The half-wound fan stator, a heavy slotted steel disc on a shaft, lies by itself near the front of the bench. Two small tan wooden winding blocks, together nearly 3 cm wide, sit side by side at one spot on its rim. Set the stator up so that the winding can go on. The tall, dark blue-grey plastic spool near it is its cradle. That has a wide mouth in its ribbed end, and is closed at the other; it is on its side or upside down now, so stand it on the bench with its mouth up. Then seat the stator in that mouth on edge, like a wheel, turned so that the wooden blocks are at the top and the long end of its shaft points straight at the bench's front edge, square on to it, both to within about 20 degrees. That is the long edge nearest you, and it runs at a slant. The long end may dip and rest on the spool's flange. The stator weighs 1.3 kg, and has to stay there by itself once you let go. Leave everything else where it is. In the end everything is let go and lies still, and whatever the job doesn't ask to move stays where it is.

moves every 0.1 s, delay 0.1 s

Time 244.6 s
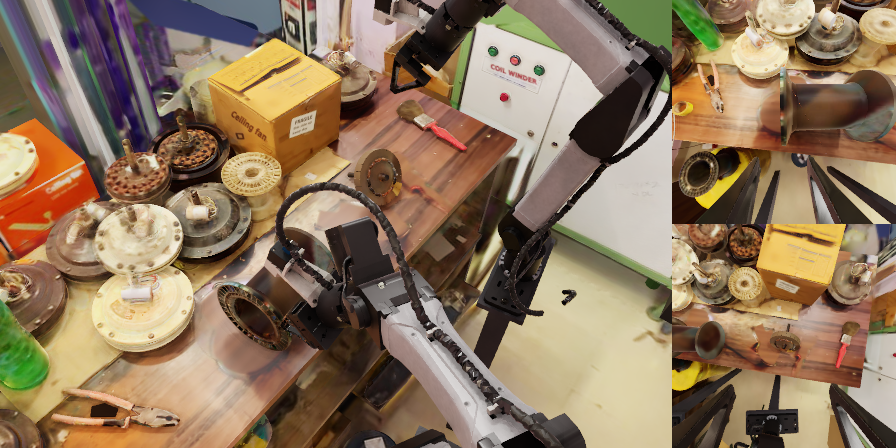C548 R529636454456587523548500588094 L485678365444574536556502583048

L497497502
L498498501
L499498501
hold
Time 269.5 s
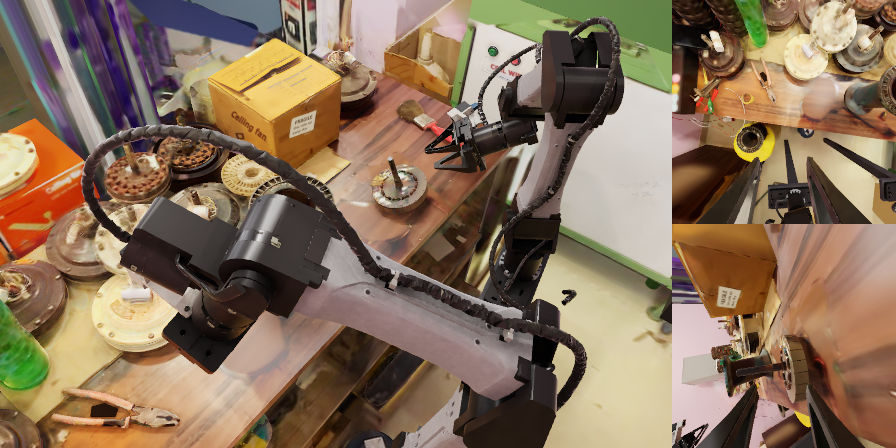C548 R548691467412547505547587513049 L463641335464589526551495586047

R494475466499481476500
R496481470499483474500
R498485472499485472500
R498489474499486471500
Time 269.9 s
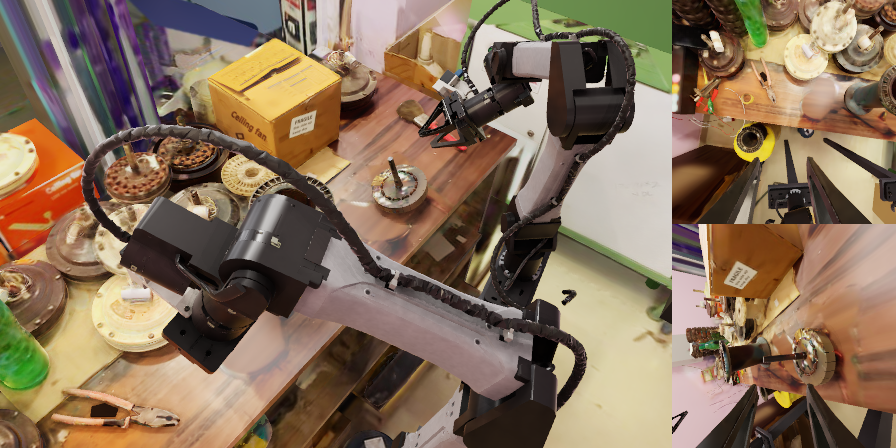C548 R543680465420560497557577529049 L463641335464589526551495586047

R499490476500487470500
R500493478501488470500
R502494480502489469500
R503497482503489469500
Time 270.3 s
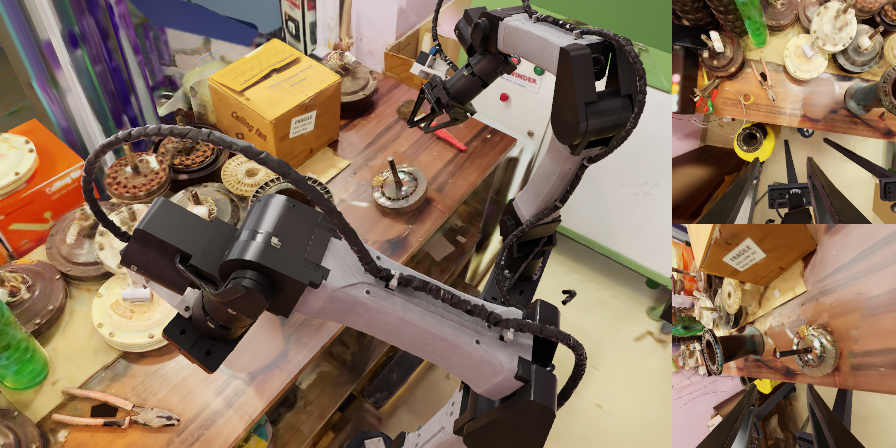C548 R538671463436576493566560546049 L463641335464589526551495586047

R503499485503489468500
R504505487503489468500
R505509488504489467500
R506512489505490467500
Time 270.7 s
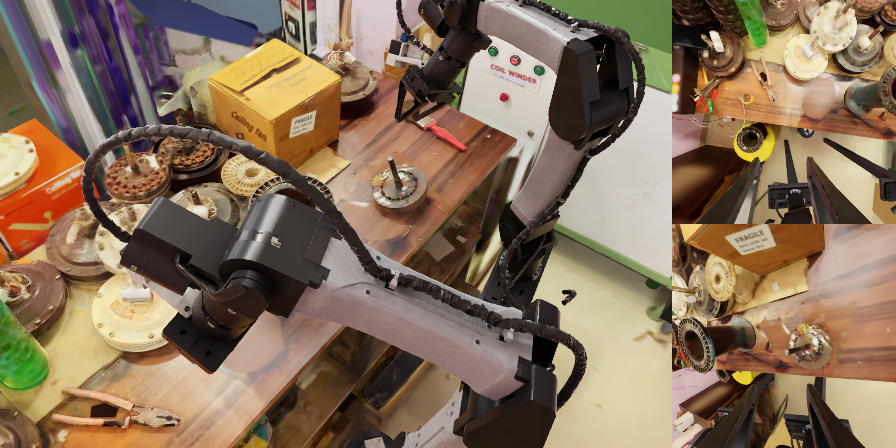C548 R531665461456590493569538562049 L463641335464589526551495586047

R507512491507489467500
R507516493508489467500
R508518495509489467500
R509523496510489467500
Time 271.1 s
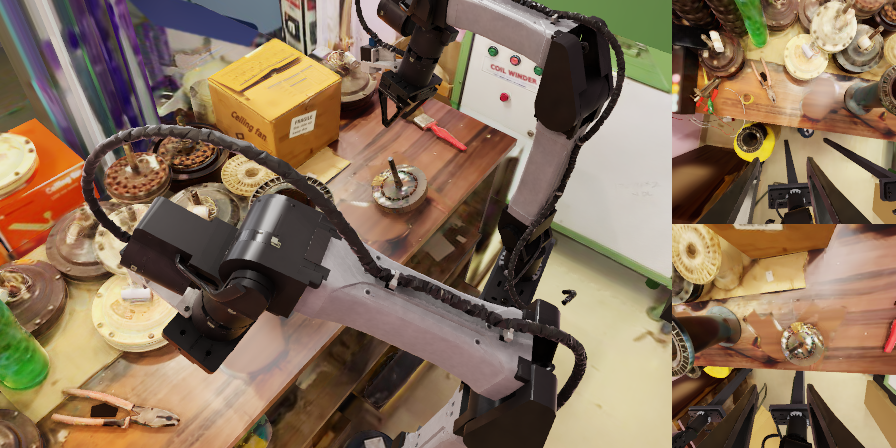C548 R527665460475597498567519572049 L463641335464589526551495586047

R510526498510489467500
R514521499508492473500
R517520500507494478500
R519518501506496482500
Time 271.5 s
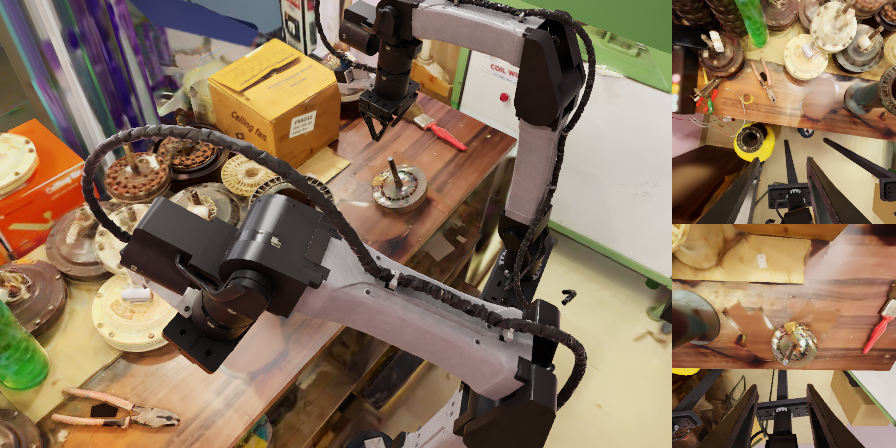C548 R523671459494600504560501580049 L463641335464589526551495586047

R518519500505496483500
R517522497503496484500
R517523496502496484500
R517522496502496484500
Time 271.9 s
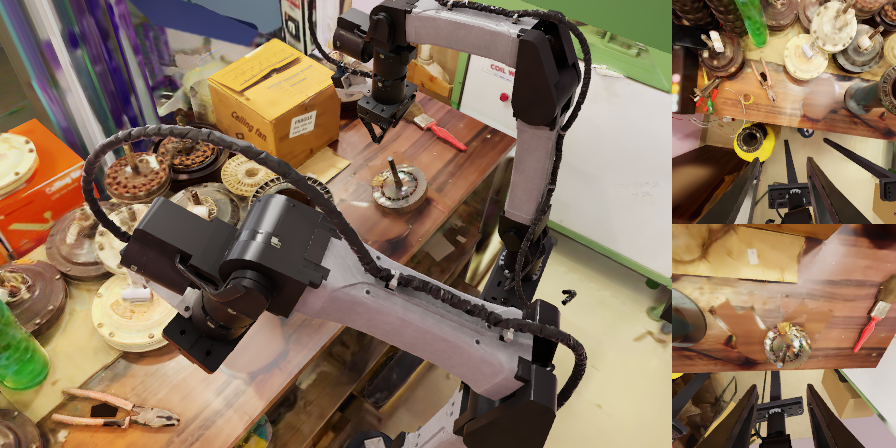C548 R523673460500600509558493581049 L463641335464589526551495586047

R517521496502496485500
R516522496502496485500
R517519496501497486500
R517516496501497486500
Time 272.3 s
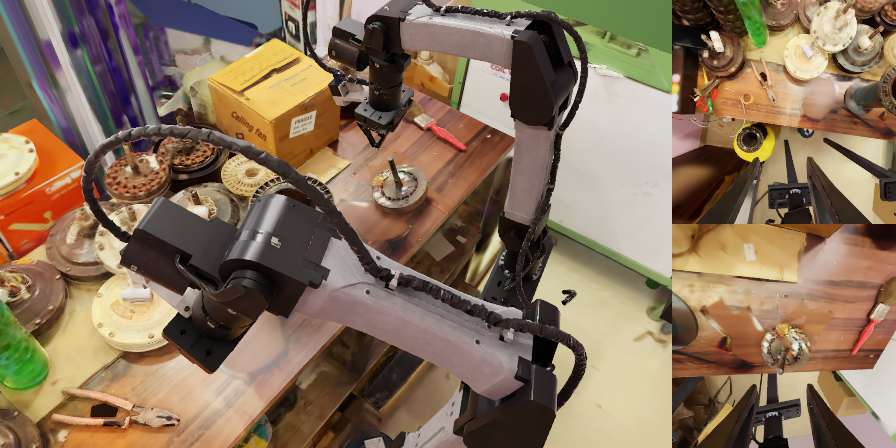C548 R523676460502599510556490582049 L463641335464589526551495586047

R518513496501498487500
R518512495500498488500
R518512495500498488500
R518512495500498488500
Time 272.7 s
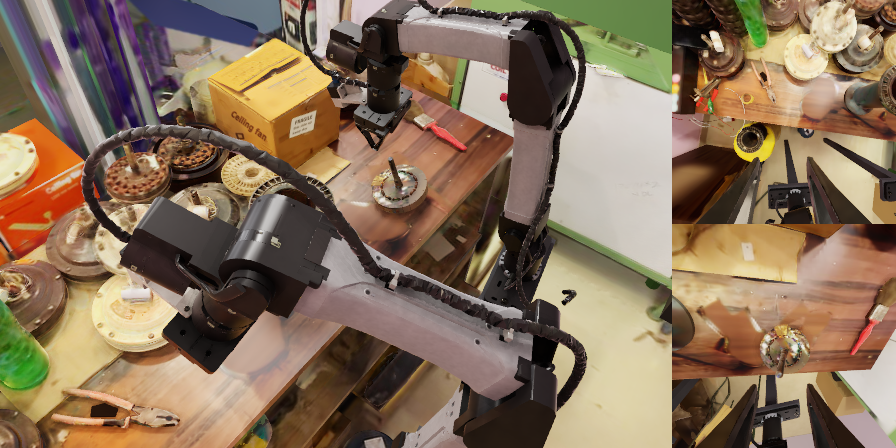C548 R523677461503599511556489582049 L463641335464589526551495586047

R516510495500498489500
R512505497500499492500
R509502498500499495500
R505500499
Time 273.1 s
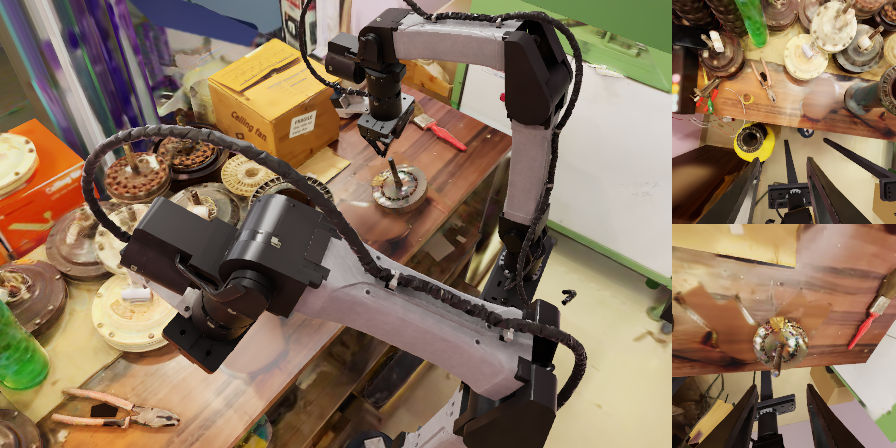C548 R526679460512599512553484583049 L463641335464589526551495586047

R503500499
hold
hold
hold
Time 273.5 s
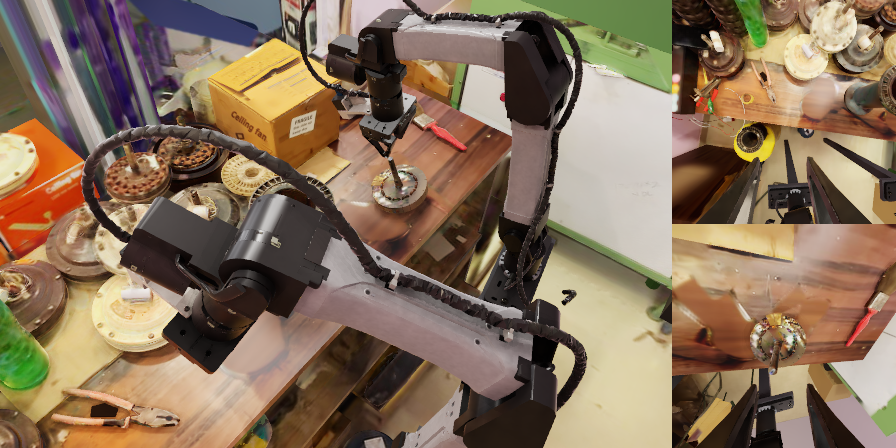C548 R527679459514598512553483583049 L463641335464589526551495586047

hold
R500511498497499496500
R501523496495497491500
R505533497493496487500
R508535498493496486500
R509529501495496489500
R507522503498497494500
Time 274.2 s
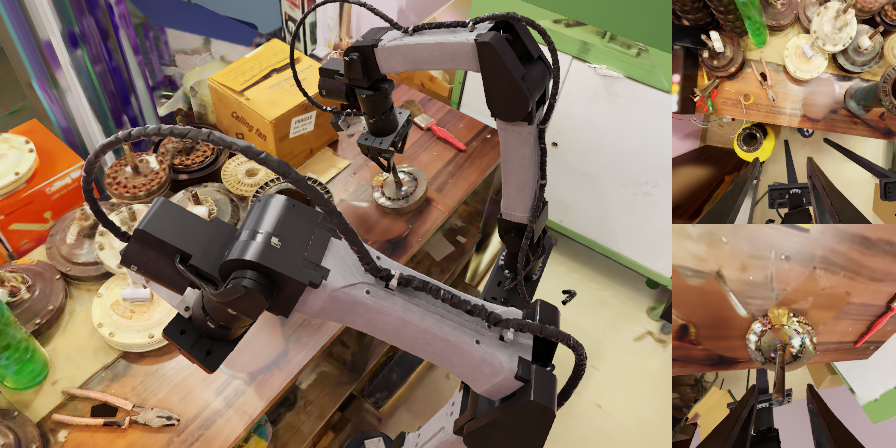C548 R529690458528596504548482586049 L463641335464589526551495586047

R505517504500498497500
R503515505
R502513505
R501513505
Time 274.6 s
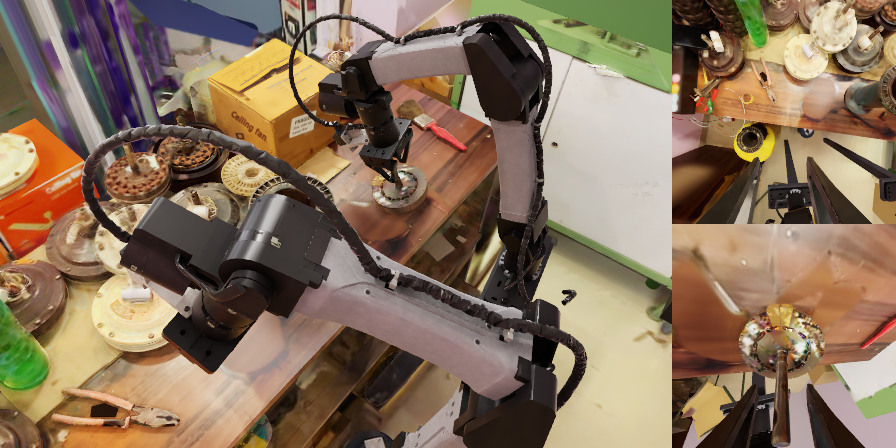C548 R531694458531595504545482587049 L463641335464589526551495586047

R501512505
R501511506
R502511506500500500500
R502510505
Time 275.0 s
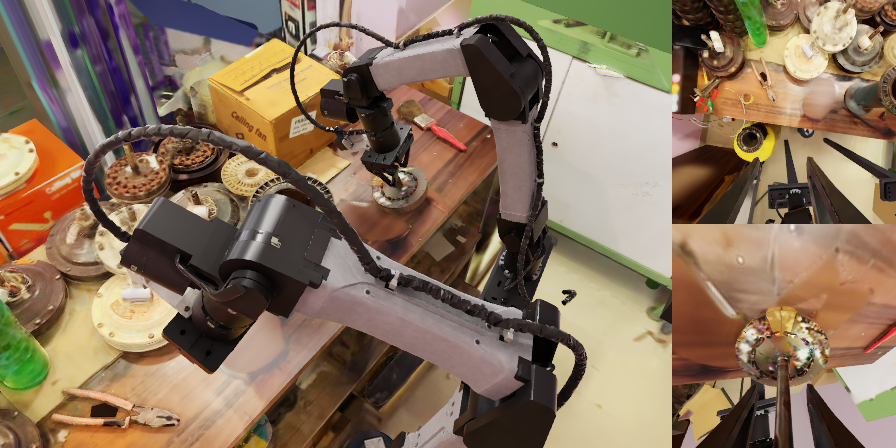C548 R532697458531595504545482587049 L463641335464589526551495586047

R501507504
R500504504
R500503504
R500503504
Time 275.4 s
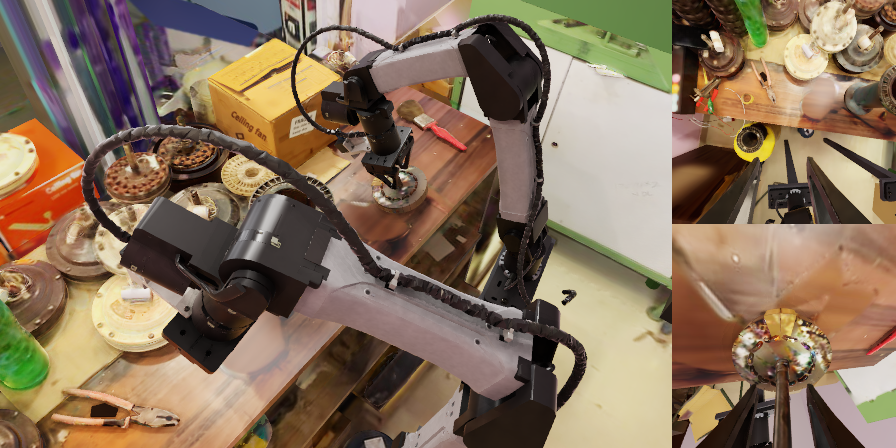C548 R532698458531595504545482587049 L463641335464589526551495586047

R500503503
R500502503
hold
hold
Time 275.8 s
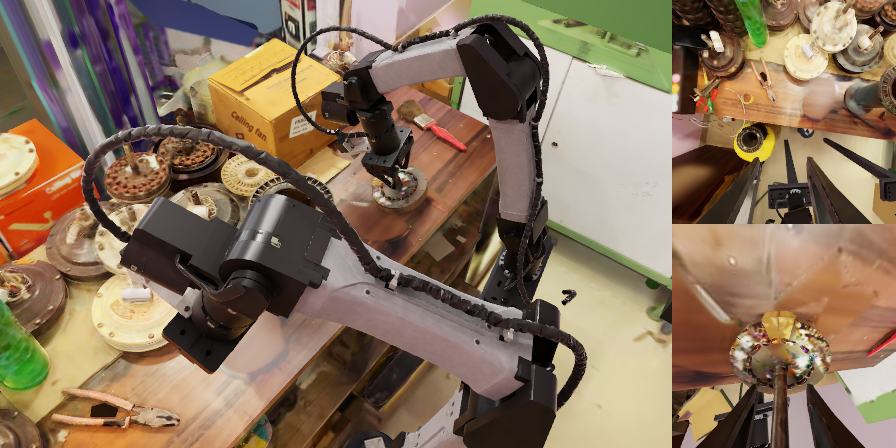C548 R532699459531595504545482587049 L463641334464589526551495586047

hold
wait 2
R499500501500500500460
R498502501500500500460
R498501501500500500470
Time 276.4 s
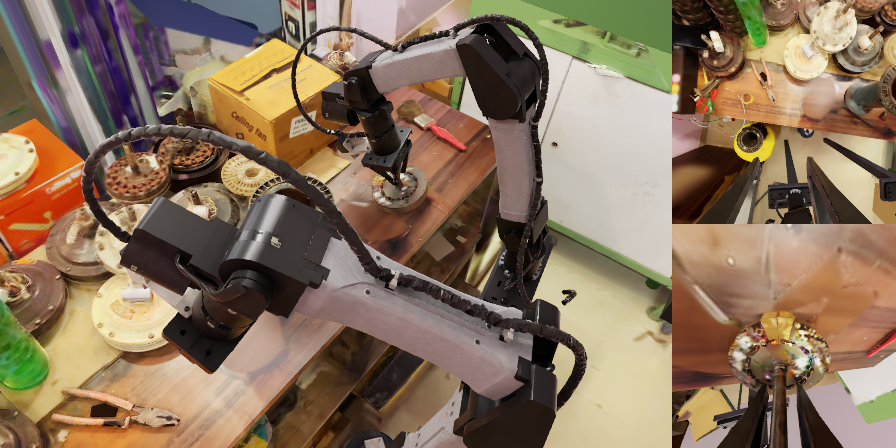C548 R532699459531595504545482588022 L463641334464589526551495586047

R498501502501500500487
R499501502501500500488
R499501502501500500488
R498493502
R498485502
R498469502
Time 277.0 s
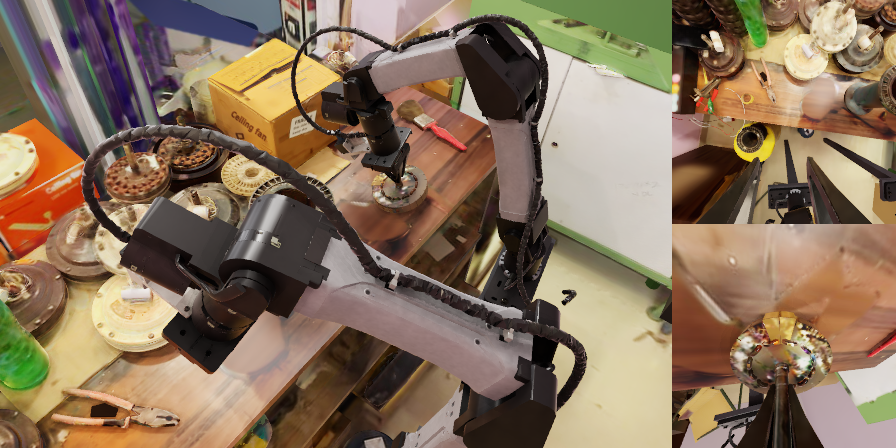C548 R532699459531595503545482588013 L463641334464589526551495586047

R498454502502500502490
R498432499507500508490
R503413495511499513490
R509422493510499510490
